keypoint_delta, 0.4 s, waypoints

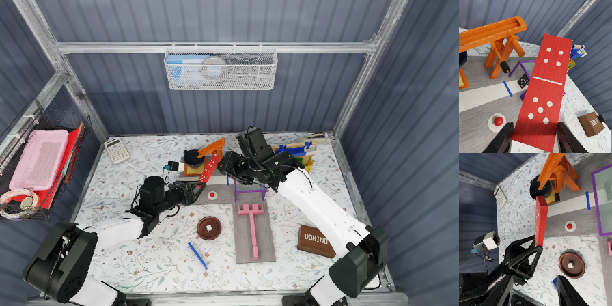R -17 636 452, -55 70 46, 77 64 -6, 44. L -115 758 473, 72 29 63, 66 -56 -49, 42. Camera 925, -1 78 63, 100 1 0

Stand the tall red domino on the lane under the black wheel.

R499501500498499499505504498 L509473493494491497556444461
